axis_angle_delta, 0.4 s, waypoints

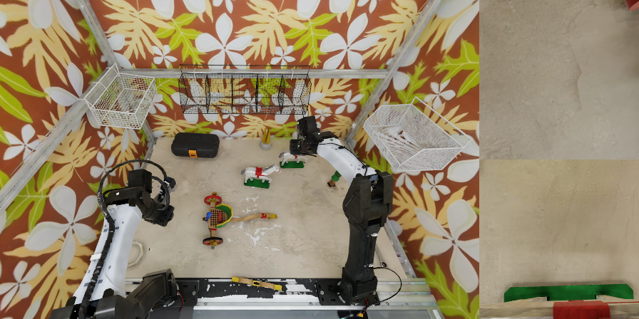R 547 -205 137, 58 0 -82, 0 -100 0, 17. L 222 325 141, 25 -9 -96, -35 -94 0, 32. Camera -50 65 799, 63 0 -78, 0 -100 0

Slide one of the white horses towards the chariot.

right position: 0.5 -0.1 -0.8; rotation: 0.14 0.33 0.93 0.6; gripper: 1.6
left position: -0.1 0.0 -0.1; rotation: 0.20 0.81 -0.54 0.2
